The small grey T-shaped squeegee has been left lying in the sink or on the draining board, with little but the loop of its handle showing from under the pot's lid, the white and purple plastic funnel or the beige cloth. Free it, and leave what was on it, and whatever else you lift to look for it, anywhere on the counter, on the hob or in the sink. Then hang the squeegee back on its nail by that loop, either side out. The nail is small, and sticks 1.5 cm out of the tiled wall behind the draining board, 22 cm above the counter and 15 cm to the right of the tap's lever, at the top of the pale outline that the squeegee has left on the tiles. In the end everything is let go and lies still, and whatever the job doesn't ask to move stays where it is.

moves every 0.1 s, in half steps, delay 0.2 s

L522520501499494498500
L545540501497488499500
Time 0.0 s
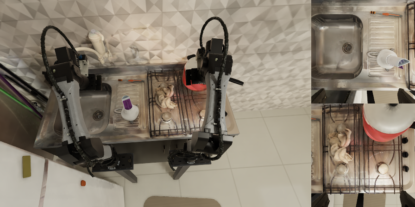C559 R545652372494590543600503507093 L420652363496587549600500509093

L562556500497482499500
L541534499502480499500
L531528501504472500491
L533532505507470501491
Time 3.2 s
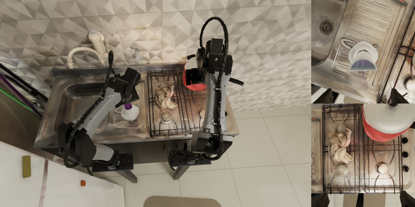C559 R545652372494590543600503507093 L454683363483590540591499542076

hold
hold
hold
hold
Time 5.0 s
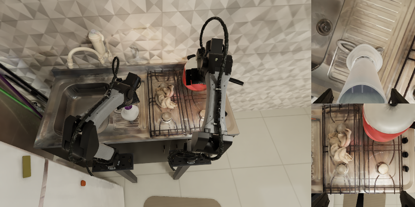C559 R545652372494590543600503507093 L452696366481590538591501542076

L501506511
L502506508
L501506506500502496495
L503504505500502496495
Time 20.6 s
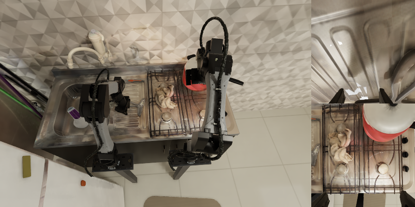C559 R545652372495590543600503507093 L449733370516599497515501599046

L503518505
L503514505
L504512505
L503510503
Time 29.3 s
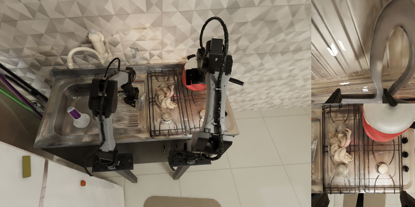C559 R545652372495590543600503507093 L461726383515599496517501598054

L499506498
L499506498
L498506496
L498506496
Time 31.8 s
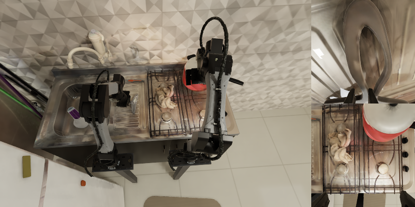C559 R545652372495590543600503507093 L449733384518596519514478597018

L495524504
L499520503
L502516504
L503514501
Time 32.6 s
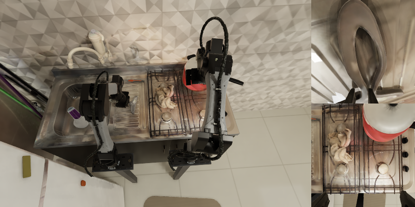C559 R545652372495590543600503507093 L448735385518596520515478596018

L502508499
L500500500500500500500
hold
hold
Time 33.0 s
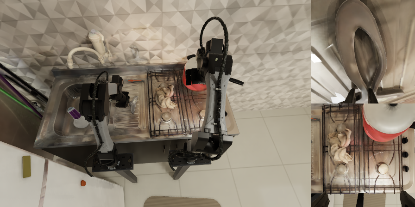C559 R545652372495590543600503507093 L448736385519596520515477596018

hold
L497492499
L493484499
L491468500
L491452500
L496444506487496501518
L503436516478492504518
L507434525469488505528
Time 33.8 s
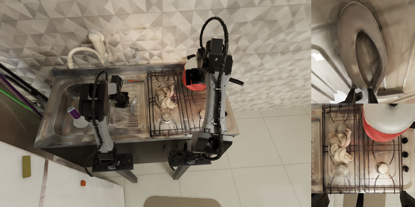C559 R545652372495590543600503507093 L447734383519597515515482597026

L509452509457484507519
L508478479459486506509
L507488462468490506500
L503488459480494505500
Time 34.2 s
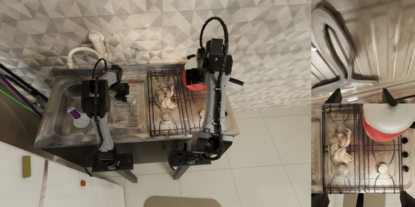C559 R545652372495590543600503507093 L448726392518598507510491599054

L502486475489496505500
L502486486494496505500
L502486490495496504500
L502486495
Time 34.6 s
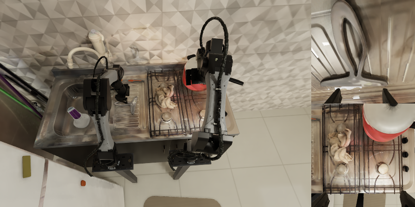C559 R545652372495590543600503507093 L448726388517599499508499600054

L500486500
L501486506
L500488509
L500488509
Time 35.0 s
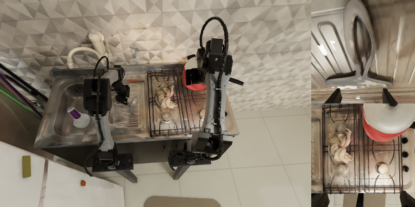C559 R545652372495590543600503507093 L448726386516599496507503600054

L501492506
L500492504
L500494504
L499494503
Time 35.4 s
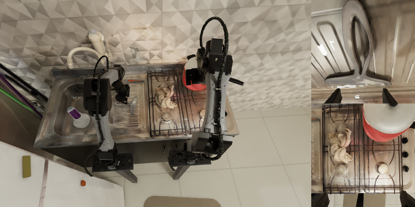C559 R545652372495590543600503507093 L448725387516599497507502600054

hold
hold
hold
hold
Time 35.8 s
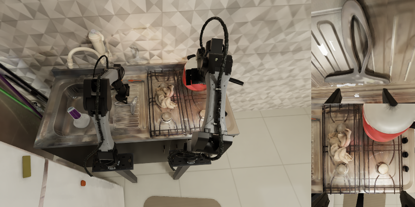C559 R545652372495590543600503507093 L448725387516599498507501600054

hold
L501514497
L502526495
L501536493
L501544488
L502546490
L503546492
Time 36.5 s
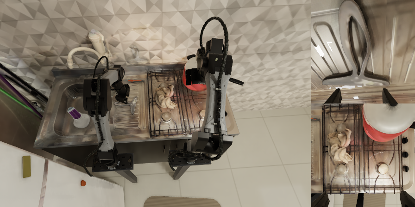C559 R545652372495590543600503507093 L448727387516599499507500600054

L503544492
L501546488
L503548488494500501500
L501552484491500500500
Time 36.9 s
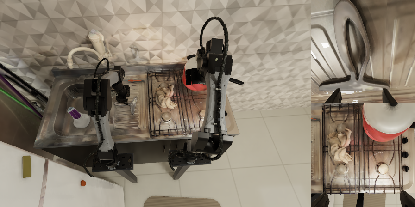C559 R545652372495590543600503507093 L448728388516599502507497600054

L503552483491500500500
L502552481489500501500
L502550481489500501500
L502544481489500501500
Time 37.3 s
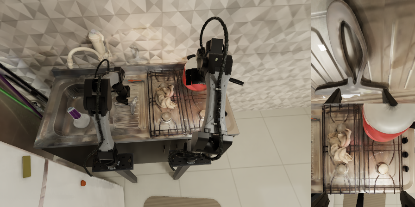C559 R545652372495590543600503507093 L448730388516599503507496600054

L502542479491500500500
L502540479489500501500
L502538479489500501500
L502536481489500501500
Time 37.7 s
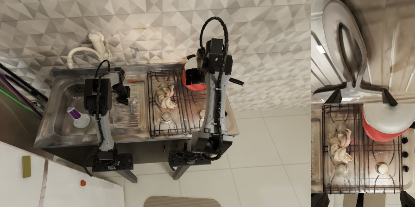C559 R545652372495590543600503507093 L448732388516599503507496600054

L502532481491500500500
L500520487
L500508496
hold
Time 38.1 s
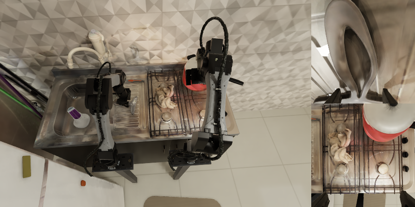C559 R545652372495590543600503507093 L448736386516599498507500600054

hold
L500502500500500500460
L500502500500500500460
L499502498500500500466
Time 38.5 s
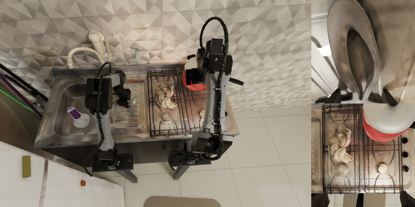C559 R545652372495590543600503507093 L448736386516599499507500600035

L499502498500500500476
L499502498500500500476
L499502498500500500476
hold
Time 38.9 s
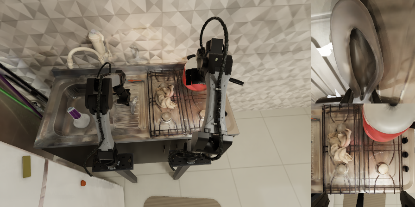C559 R545652372495590543600503507093 L448736386516599499507500600025

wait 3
L501460506504506505490
L500420515511512510490
L502406528521522517490
L502396543532530522490
L500404557540536525490
L496420559542538529490
L495434564543538531490
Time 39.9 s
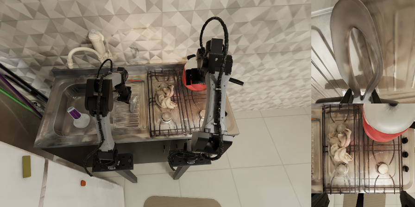C559 R545652372495590543600503507093 L449729388509600503517495599025

L494440567545538530490
L495442566545538530490
L496440568547538531490
L498432576550538532490
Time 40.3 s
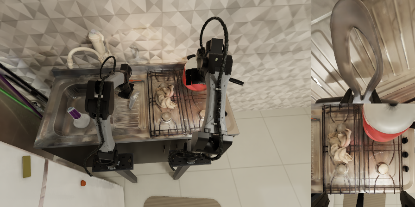C559 R545652372495590543600503507093 L449725394497598520538483591025

L499428580550538532490
L503420587553538533490
L504416589553538533490
L507412591551538534490
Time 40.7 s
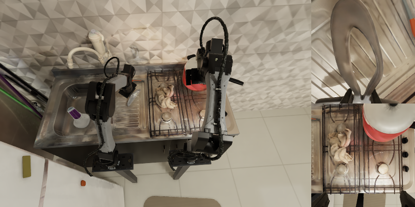C559 R545652372495590543600503507093 L449723401489593536557476579025

L509406595554536535490
L511400601554536535490
L513398600554534537490
L513396600554534537490
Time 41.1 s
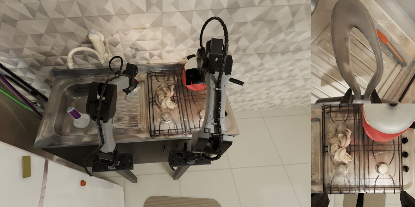C559 R545652372495590543600503507093 L450719410485584551572474565025

L514398602554532537490
L515404599553532537490
L516412596553530537490
L518416595553530537490
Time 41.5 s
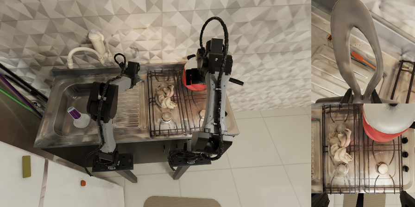C559 R545652372495590543600503507093 L452710422483570569585475546025

L520412595554530537490
L515418575546522527490
L512414569545520525490
L513414567543518522490
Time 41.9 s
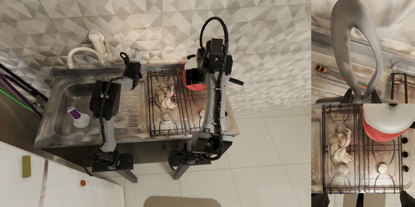C559 R545652372495590543600503507093 L454707432485555582594483529025

L512416565543518522490
L510424555536514516490
L511420552535514513490
L513414551535514510490
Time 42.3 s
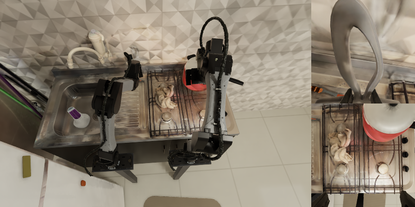C559 R545652372495590543600503507093 L456704439487544589598493518025

L515414551535514508490
L512418550535512508490
L508420547535512508490
L508420547535510508490
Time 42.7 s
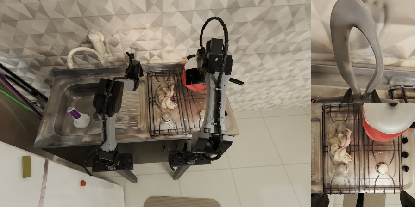C559 R545652372495590543600503507093 L457702442490538592599497512025

L505420544532510507490
L502420539530508504490
L500422533527506501490
L496426530524502500490
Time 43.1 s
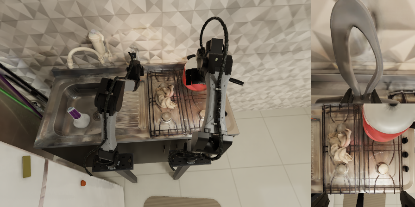C559 R545652372495590543600503507093 L459701444492534594600500508025

L496430529522502499490
L497432528522502499490
L498440523519502498490
L500460513514500498490
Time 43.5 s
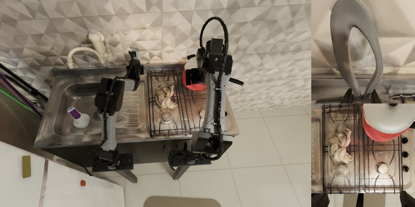C559 R545652372495590543600503507093 L458697447493529596600500507025

L500480504506500499490
L501492502
L502496499
hold
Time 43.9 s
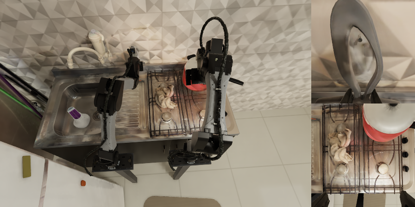C559 R545652372495590543600503507093 L458692449493523597600499507025

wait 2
L498500510502500499490
L495502518
L493506523504500498490
L491518518
L491526513
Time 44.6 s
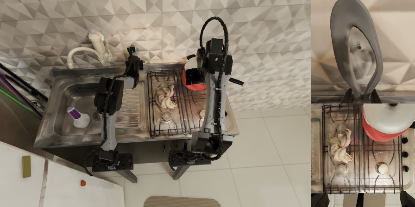C559 R545652372495590543600503507093 L458690450494521598600499507025

L493526514497500499490
L493518519
L493518514
L492520510499500498490
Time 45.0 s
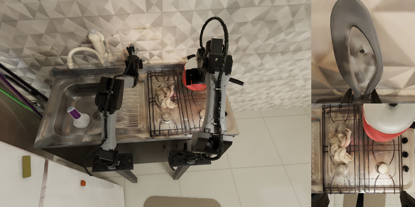C559 R545652372495590543600503507093 L457691453494520598600498507025

L493522508
L496522506
L498518505
L497516503
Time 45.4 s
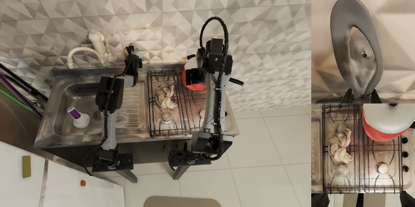C559 R545652372495590543600503507093 L457691454494520598600498507025

L497514503
L496516502
L496516502
L496516502
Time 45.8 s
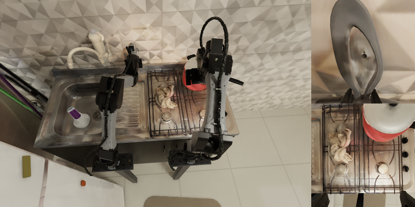C559 R545652372495590543600503507093 L457691455494519598600498507025

L498510501
hold
hold
hold
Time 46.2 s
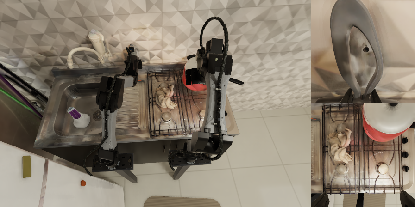C559 R545652372495590543600503507093 L456694455494521598600498507025

hold
L499498507
L497500512500498500490
L498500519
L496506520
L495512518
L495516518494498501490
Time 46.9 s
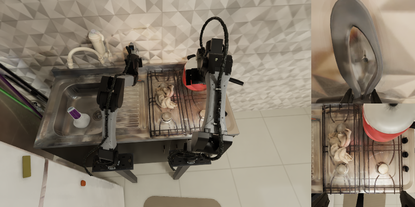C559 R545652372495590543600503507093 L456692457494518598600497507025

L498526510494498501490
L502532504494498501490
L504538498492500502490
L505534497494500501490
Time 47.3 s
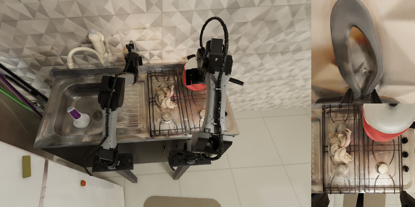C559 R545652372495590543600503507093 L456692460493517598600497507025

L507526497
L509524496
L510522498
L512522497
